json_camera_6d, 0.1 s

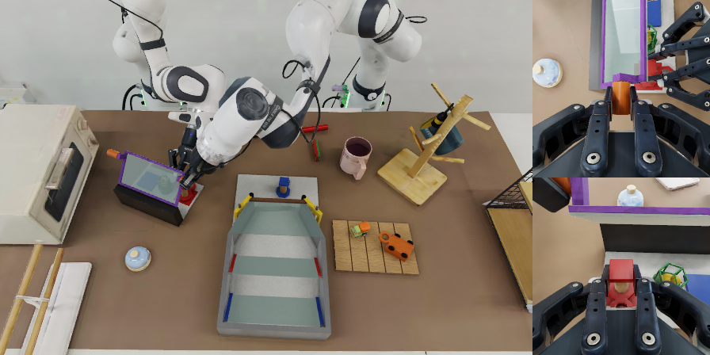R -244 19 989, -29 96 4, -94 -29 20, 29. L -208 11 890, -53 45 72, 38 -64 67, 20. Camera 886, 1 -58 -82
{"right": {"position": [-0.244, 0.019, 0.989], "rotation": [-0.206, -0.020, -0.978, -0.936, -0.288, 0.203], "gripper": 0.029}, "left": {"position": [-0.208, 0.011, 0.890], "rotation": [-0.760, -0.626, -0.173, 0.375, -0.640, 0.670], "gripper": 0.020}}

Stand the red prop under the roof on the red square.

{"right": {"position": [-0.244, 0.019, 0.989], "rotation": [-0.206, -0.020, -0.978, -0.936, -0.288, 0.203], "gripper": 0.005}, "left": {"position": [-0.208, 0.011, 0.890], "rotation": [-0.761, -0.625, -0.173, 0.374, -0.642, 0.669], "gripper": 0.000}}
